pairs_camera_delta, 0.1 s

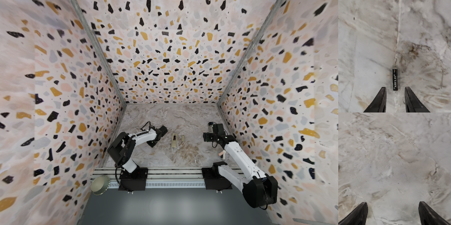R 322 195 820, -5 12 99, 100 -5 5, 70. L -152 256 856, -34 43 84, 58 -61 55, 25. Camera 877, 0 -66 -75

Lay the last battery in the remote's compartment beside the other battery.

R: position x=+0 y=+0 z=+0 grip=+1 | L: position x=-16 y=+4 z=+21 rotation rx=+0.3 ry=-0.1 rz=+0.0 grip=+1
